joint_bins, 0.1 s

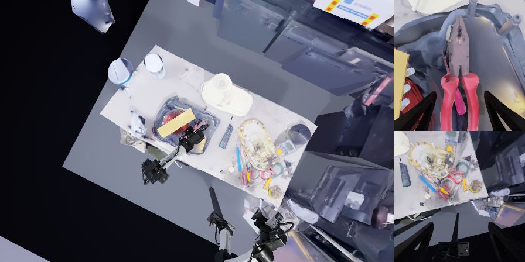R joints -14 77 99 -83 -6 -11, 278 -357 325, 50 -2 -87, -2 -100 1, 94. L joints -12 103 65 -26 -12 -1, 414 258 68, 46 12 -88, -10 -98 -18, 83. Camera 378 219 1416, 3 3 -100, 62 -78 0

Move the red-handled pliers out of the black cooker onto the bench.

128 128 128 128 128 128 255 128 127 128 128 128 128 227
